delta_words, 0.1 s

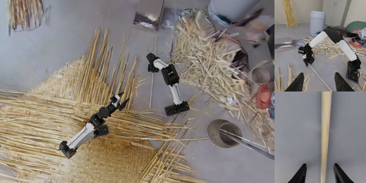R 147 1467 474, 0 100 -1, 99 0 -10, 50. L -84 1043 156, 74 9 67, 67 -10 -73, 54. Camera 1480, 0 98 18, 100 0 0

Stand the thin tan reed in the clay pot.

R right 4 down 8 near 4 tipaway 0 close 42 L right 0 tipaway 0 open 1
